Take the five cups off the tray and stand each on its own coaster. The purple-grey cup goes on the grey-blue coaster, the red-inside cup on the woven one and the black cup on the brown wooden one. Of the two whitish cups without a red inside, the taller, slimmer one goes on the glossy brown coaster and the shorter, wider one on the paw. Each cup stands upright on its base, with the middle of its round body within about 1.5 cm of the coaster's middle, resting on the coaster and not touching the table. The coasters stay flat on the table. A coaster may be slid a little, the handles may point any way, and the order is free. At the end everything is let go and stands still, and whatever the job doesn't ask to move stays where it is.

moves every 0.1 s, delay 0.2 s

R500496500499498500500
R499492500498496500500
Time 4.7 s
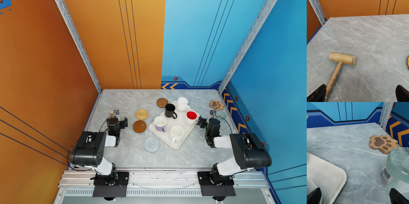C550 R597698378523537590597498476094 L434700381486540591599509511093

R496483500495492499500
R493473501494487499500
R486470501491481499500
R480476497486476498500
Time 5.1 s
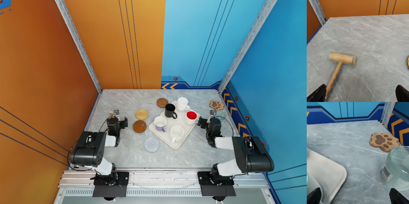C550 R597694378519540590598497481094 L434700381486540591599509511093

R471488492480471498500
R465495487477468497500
R462503484477468498500
R462508482479470498500
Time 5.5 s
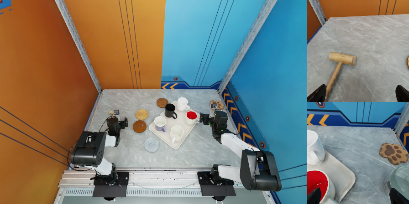C550 R592685379499550587600495504094 L434700381486540591599509511093

R466516483481472498500
R470522485483474499500
R478525488485478499500
R484522491489481500500
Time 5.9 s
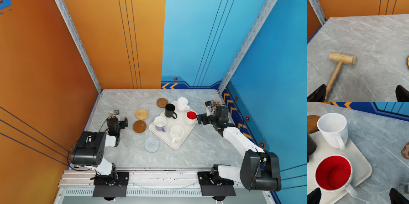C550 R583687376479565573595496531094 L434700381486540591599509511093

R489511495494487500500
R492501498499491501500
R496495500501495501500
R497493502502497501500
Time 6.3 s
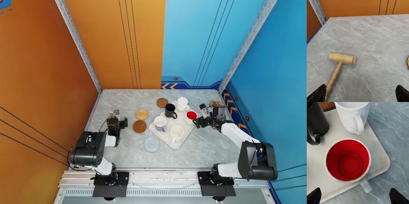C550 R579695373470573562590500544094 L434700381486540591599509511093

R498493502
R499493502
R499494502
R500495502
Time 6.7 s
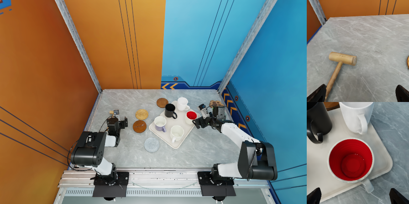C550 R578694373468572562589500546094 L434700381486540591599509511093

R500497501
hold
hold
hold
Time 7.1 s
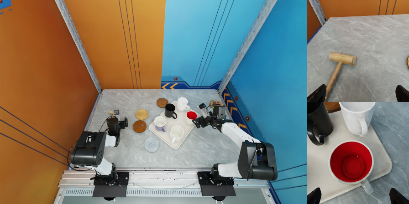C550 R578693374467572562589500547094 L434700381486540591599509511093

R499500500
R497502501
R496511501500499500500
R495519502
R495532504
R493545505
R484539517499496500500
R476526531501494500500
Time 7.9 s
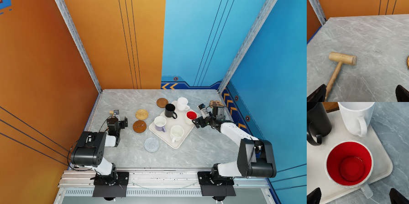C550 R578700375467572561588500547094 L434700381486540591599509511093

R474509538503494500500
R476496540505495500500
R483494528505497500500
R489500515
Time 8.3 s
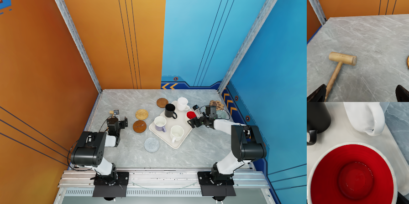C550 R571706384463573558585501553094 L434700381486540591599509511093

R494506505
R495507502
R496506502
R495505502
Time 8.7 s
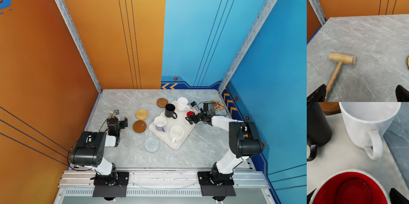C550 R570705387462571559584500554094 L434700381486540591599509511093

R495506502
R495505502
R496505502499500499460
R496505502499501499460
R498496499499501499460
R499486495499501500460
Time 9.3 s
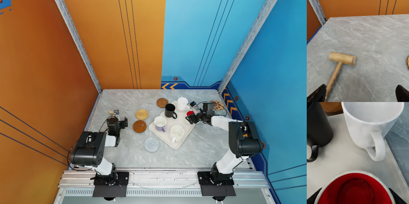C550 R568705388462571559584500555083 L434700381486540591599509511093

R500462489499501500460
R500439484
R497420486
R494409492506499501490
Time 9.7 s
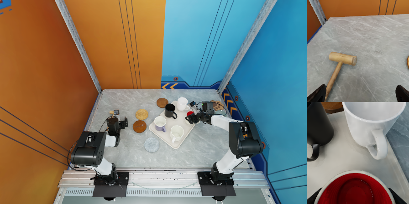C550 R569702384463575555584502554083 L434700381486540591599509511093

R472422496505497501490
R452442496501496501490
R431463496499494501490
R423475499499495501490
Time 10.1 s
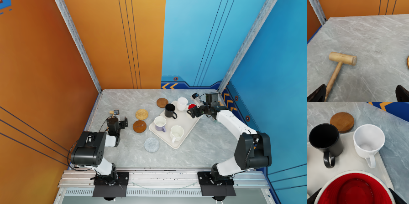C550 R561677385462571558583498556083 L434700381486540591599509511093

R423486505499497500490
R424490510501498500490
R424491513503498501490
R424490515504498502490
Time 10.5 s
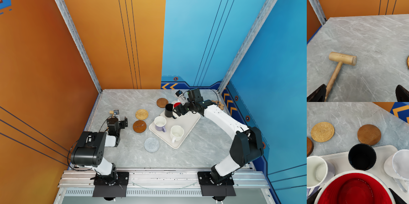C550 R533675383456575550576501565084 L434700381486540591599509511093

R426492515505499503490
R428494515505499504490
R446494513505500504490
R460492513506501504490
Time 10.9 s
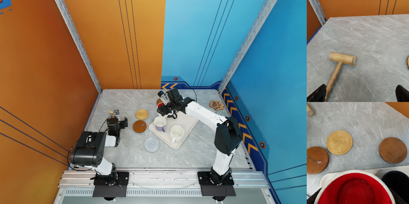C550 R507679385454576546571501570084 L434700381486540591599509511093

R481485512506503504490
R491479512507503504490
R497475513507503505490
R498475512507502505490
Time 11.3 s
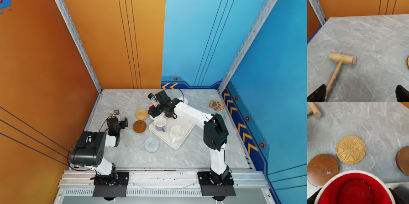C550 R497683386454577544570501571084 L434700381486540591599509511093

R498476511507502505490
R497477511507502505490
R497477510506501505490
R497479508506501504490
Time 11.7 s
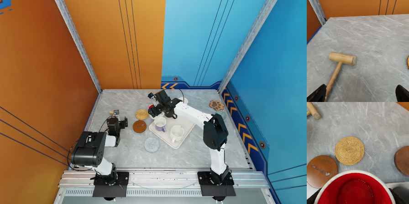C550 R497682386454576545571501570084 L434700381486540591599509511093

R497484505504500503490
R500490502503500502490
R501493500
R501494499
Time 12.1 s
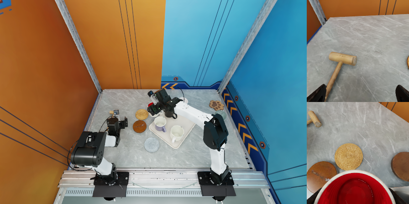C550 R496679388452573549571500570084 L434700381486540591599509511093

R502495499
R502496499
R502498499
R501500499
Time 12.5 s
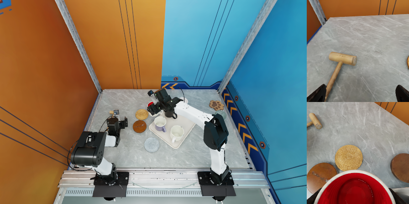C550 R496677388451572550571500570084 L434700381486540591599509511093

R501503499
R501504499
R501504499
R501504499
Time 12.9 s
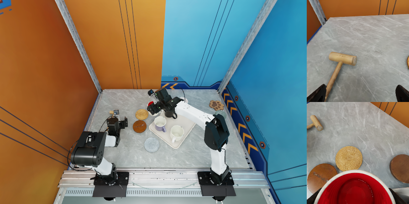C550 R496677388451572550571500570084 L434700381486540591599509511093

R501504499
R501504499
R501503499
R501502500
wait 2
R499501501
